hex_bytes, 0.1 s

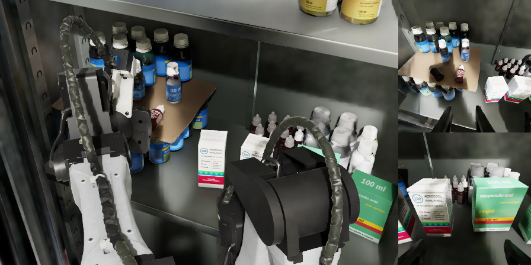R 127 640 630, 40 14 91, 92 0 -40, 93. L -106 475 653, 19 37 91, 98 -1 -21, 30. Camera 709, 0 62 79, 100 0 0

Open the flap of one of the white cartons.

8086CC85B8CC82E7E6000800800800800800800AEE
